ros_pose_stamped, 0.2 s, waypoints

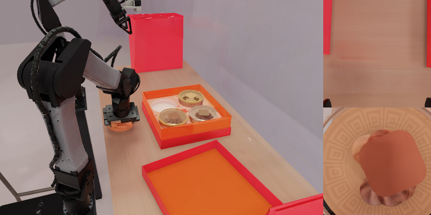R 167 -16 61, 1 45 -90, 100 -5 -1, 81. L 278 356 313, 46 0 -89, 2 -100 1, 93. Camera 92 -737 586, 26 80 -54, 95 -30 1
right_pose: {position: {x: 0.1668, y: -0.0159, z: 0.0613}, orientation: {x: -0.706, y: -0.670, z: -0.163, w: 0.161}}
right_gripper: {position: 0.0813}
left_pose: {position: {x: 0.2778, y: 0.3562, z: 0.3132}, orientation: {x: 0.971, y: 0.008, z: 0.239, w: 0.002}}
left_gripper: {position: 0.0931}

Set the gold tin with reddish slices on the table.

right_pose: {position: {x: 0.1640, y: -0.0142, z: 0.0449}, orientation: {x: -0.705, y: -0.671, z: -0.160, w: 0.162}}
right_gripper: {position: 0.0604}
left_pose: {position: {x: 0.2778, y: 0.3561, z: 0.3133}, orientation: {x: 0.971, y: 0.008, z: 0.239, w: 0.002}}
left_gripper: {position: 0.0932}
